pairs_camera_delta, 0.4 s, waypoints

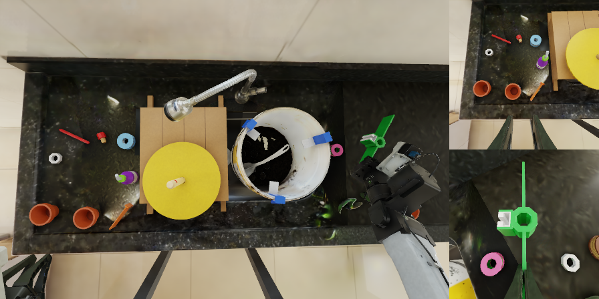R 424 31 630, 32 -51 80, 84 54 1, 4. L -344 207 394, -6 -50 87, 100 0 7, 25. Camera 692, 6 -8 -99

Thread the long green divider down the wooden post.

R: position x=-71 y=-1 z=-107 rotation rx=+3.2 ry=-0.8 rz=-21.2 grip=-4 | L: position x=+0 y=+0 z=+0 rotation rx=-0.1 ry=+0.0 rz=-0.2 grip=-1
